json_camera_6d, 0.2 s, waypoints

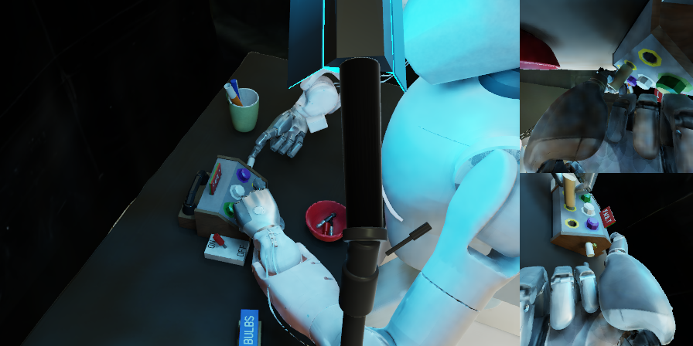R -1 -48 1285, -52 65 -56, 23 -52 -82, 79, tips -53 -56 200, -50 -148 199, -20 -80 96, 0 -81 91, 19 -87 80. L 5 57 1185, -4 -9 100, -60 -80 -10, 20, tips -40 85 196, -39 115 196, -19 77 100, 2 78 95, 21 84 84. Camera 984, 0 -68 -73
{"right": {"position": [-0.001, -0.048, 1.285], "rotation": [0.823, 0.557, -0.117, 0.235, -0.519, -0.822], "gripper": 0.079, "thumb": [-0.053, -0.056, 0.200], "index": [-0.050, -0.148, 0.199], "middle": [-0.020, -0.080, 0.096], "ring": [0.000, -0.081, 0.091], "little": [0.019, -0.087, 0.080]}, "left": {"position": [0.005, 0.057, 1.185], "rotation": [-0.802, 0.598, 0.019, -0.596, -0.797, -0.096], "gripper": 0.020, "thumb": [-0.040, 0.085, 0.196], "index": [-0.039, 0.115, 0.196], "middle": [-0.019, 0.077, 0.100], "ring": [0.002, 0.078, 0.095], "little": [0.021, 0.084, 0.084]}}

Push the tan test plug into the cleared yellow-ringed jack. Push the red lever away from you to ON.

{"right": {"position": [-0.001, -0.048, 1.285], "rotation": [0.822, 0.558, -0.119, 0.234, -0.519, -0.822], "gripper": 0.080, "thumb": [-0.053, -0.057, 0.201], "index": [-0.050, -0.148, 0.199], "middle": [-0.020, -0.080, 0.096], "ring": [0.000, -0.081, 0.091], "little": [0.019, -0.087, 0.080]}, "left": {"position": [0.000, 0.060, 1.190], "rotation": [-0.801, 0.599, 0.018, -0.597, -0.796, -0.097], "gripper": 0.005, "thumb": [-0.040, 0.085, 0.196], "index": [-0.039, 0.115, 0.196], "middle": [-0.019, 0.077, 0.100], "ring": [0.002, 0.078, 0.095], "little": [0.021, 0.084, 0.084]}}
